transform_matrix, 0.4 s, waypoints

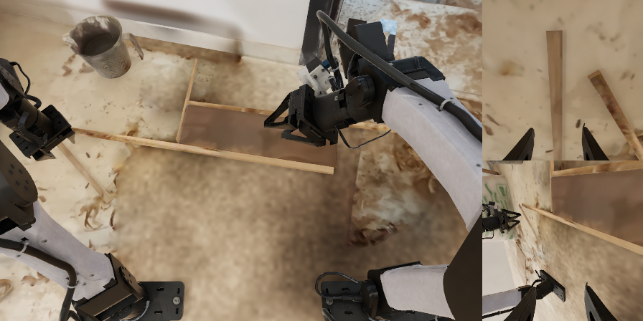R 284 -54 159, 10 74 -66, -9 -66 -75, 45. L 313 417 38, 6 4 -100, 71 -71 1, 46. Camera -9 -11 704, 39 4 -92, 0 -100 -5
right matrix: 0.991 -0.088 0.096 0.284 -0.130 -0.659 0.741 -0.054 -0.001 -0.747 -0.665 0.159; gripper: 0.045
left matrix: 0.705 0.707 0.062 0.313 0.705 -0.707 0.044 0.417 0.075 0.013 -0.997 0.038; gripper: 0.046

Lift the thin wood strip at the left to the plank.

right matrix: 0.992 -0.087 0.096 0.284 -0.130 -0.659 0.741 -0.054 -0.001 -0.747 -0.665 0.159; gripper: 0.046
left matrix: 0.708 0.706 -0.007 0.309 0.706 -0.708 0.006 0.416 0.000 -0.009 -1.000 0.005
